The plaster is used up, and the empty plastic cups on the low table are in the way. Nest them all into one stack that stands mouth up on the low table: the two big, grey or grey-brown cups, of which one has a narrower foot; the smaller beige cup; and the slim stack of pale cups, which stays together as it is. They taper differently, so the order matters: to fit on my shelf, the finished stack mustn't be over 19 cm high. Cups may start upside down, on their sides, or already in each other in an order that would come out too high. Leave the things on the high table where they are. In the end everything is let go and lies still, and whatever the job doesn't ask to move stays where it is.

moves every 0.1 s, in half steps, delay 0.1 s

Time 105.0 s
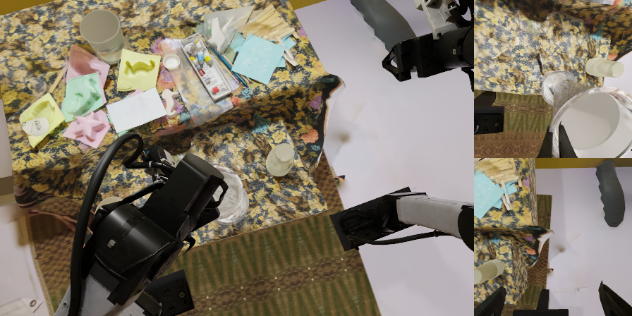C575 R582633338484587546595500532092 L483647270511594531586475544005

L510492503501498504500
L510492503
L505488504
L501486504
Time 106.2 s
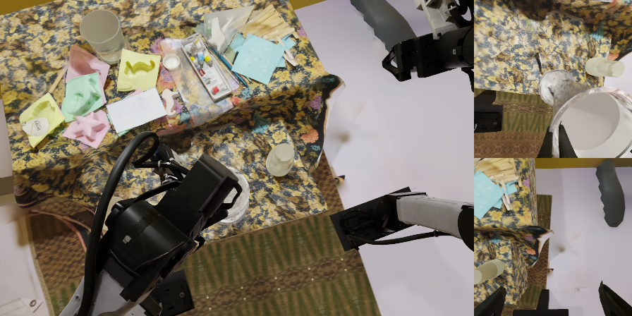C575 R582633338484587546595500532092 L486646270509595531587477545005

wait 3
L499508502497502501500
L497518501
L495546503497502503500
L495572503496502505500
L489594496494502506500
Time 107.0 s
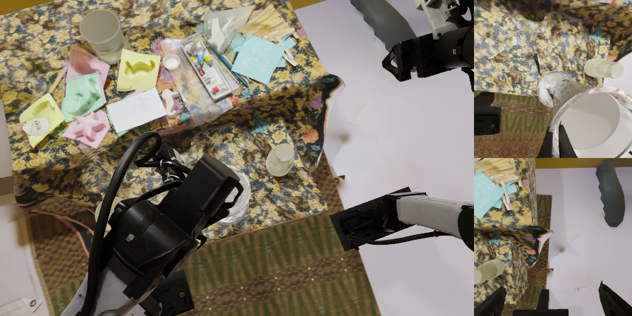C575 R582633338484587546595500532092 L486649271509594532587477544005

L487590494496502505500
L486568491
L486558491
L487554494
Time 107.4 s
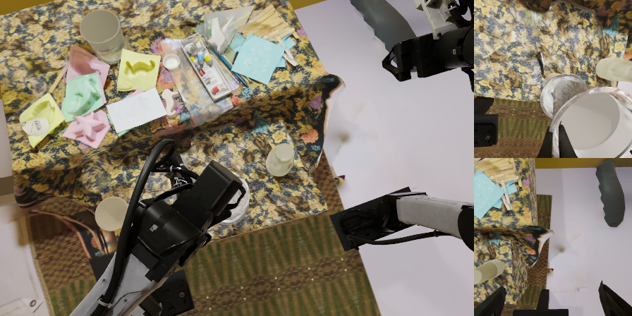C575 R582633338484587546595500532092 L486662271507595530587479545005

L487554494
L488548492
L488540492
L487534494
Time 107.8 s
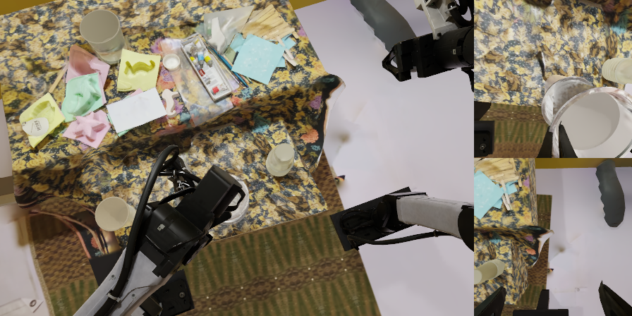C575 R582633338484587546595500532092 L486670271507595530587480545005

L487530494
L487530494
L487528494
L489528494
